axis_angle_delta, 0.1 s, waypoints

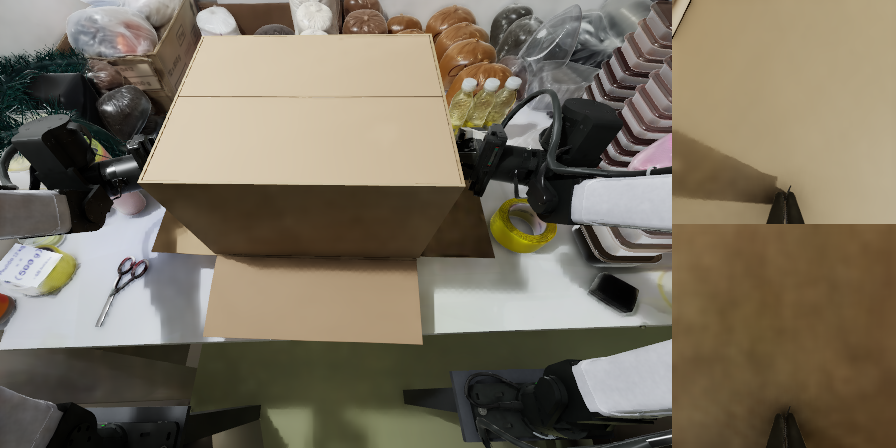R 370 -208 207, 36 93 -5, -32 7 -94, 0. L 414 184 184, 31 -95 -7, 39 6 92, 0. Camera 45 -21 542, 51 -4 -86, -8 -100 -1

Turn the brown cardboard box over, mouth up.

right position: -1.6 2.4 4.4; rotation: -0.17 -0.78 0.60 12.5
left position: -2.6 -2.4 5.6; rotation: -0.04 -0.64 -0.77 11.1
